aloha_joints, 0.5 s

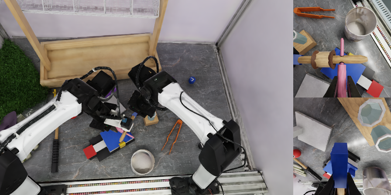R joints 35 105 90 -68 -13 62, 284 -64 135, -1 26 -96, -47 -85 -23, 17. L joints -39 101 85 -66 32 79, 218 15 151, -25 -48 -84, -88 48 -1, 13. Camera 5 -6 865, 42 -13 -90, -6 -99 11
[-0.679, 1.754, 1.475, -1.148, 0.560, 1.370, 0.14, 0.613, 1.825, 1.571, -1.184, -0.231, 1.083, 0.19]

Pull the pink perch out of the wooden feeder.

[-0.557, 1.741, 1.492, -1.255, 0.569, 1.524, 0.00, 0.615, 1.825, 1.570, -1.183, -0.233, 1.083, 0.00]
